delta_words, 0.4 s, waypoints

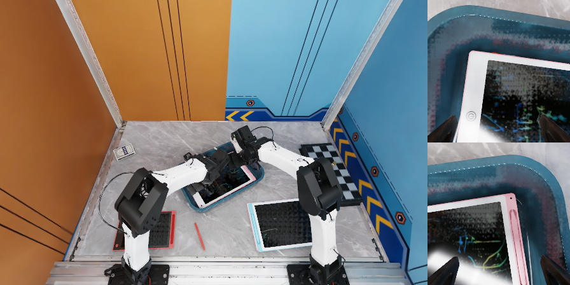R 114 805 566, -18 90 41, 93 2 38, 94. L -58 811 469, -22 89 40, 79 -8 61, 94. Camera 875, 0 77 64, 100 0 0

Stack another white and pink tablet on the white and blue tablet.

R left 3 down 22 near 3 tipnear 2 ccw 1 tipright 1 open 1 L left 4 down 18 near 7 tipnear 2 tipleft 2
